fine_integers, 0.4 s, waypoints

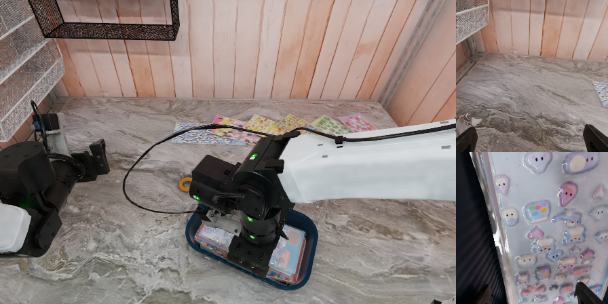R 179 -56 59, 13 -11 -99, 88 -45 16, 70. L 384 320 126, 98 8 -19, 9 -99 6, 91. Camera -48 25 534, 71 -5 -70, -3 -100 4
17907,-5551,5881,25463,15475,807,7045,38433,31964,12565,-24077,-1646,-19911,9120

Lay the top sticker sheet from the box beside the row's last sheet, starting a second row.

18585,-5293,5184,25108,15322,1127,7106,38439,31953,12573,-24077,-1642,-19917,9120
